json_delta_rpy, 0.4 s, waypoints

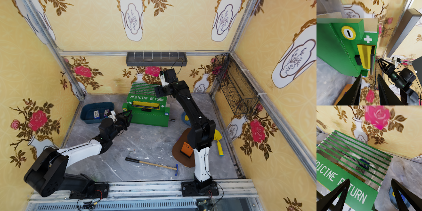R 518 -113 272, 65 25 -71, 35 -94 0, 90. L 374 93 217, 86 -50 -11, 11 -4 99, 33. Camera -130 -64 895, 64 -2 -77, -2 -100 1

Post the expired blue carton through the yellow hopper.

{"right": {"position": {"x": 0.1, "y": -0.1, "z": 0.8}, "rotation": {"roll": 0.1, "pitch": -0.2, "yaw": -0.5}}, "left": {"position": {"x": -0.3, "y": 3.2, "z": 5.8}, "rotation": {"roll": -0.9, "pitch": -1.3, "yaw": 1.1}, "grip": 0.37}}
